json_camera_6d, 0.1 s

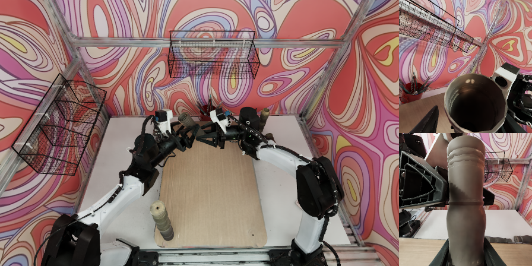R -1 6 763, -100 6 -3, -7 -75 66, 37. L -33 -27 723, 68 -63 37, 63 25 -73, 65. Camera 894, 1 -63 -78
{"right": {"position": [-0.001, 0.006, 0.763], "rotation": [-0.014, -0.661, -0.751, -0.065, -0.748, 0.660], "gripper": 0.037}, "left": {"position": [-0.033, -0.027, 0.723], "rotation": [-0.365, -0.737, -0.569, 0.632, 0.253, -0.733], "gripper": 0.065}}

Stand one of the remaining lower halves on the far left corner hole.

{"right": {"position": [-0.001, 0.006, 0.763], "rotation": [-0.014, -0.661, -0.750, -0.065, -0.748, 0.660], "gripper": 0.030}, "left": {"position": [-0.027, -0.030, 0.725], "rotation": [-0.356, -0.733, -0.580, 0.634, 0.267, -0.726], "gripper": 0.066}}
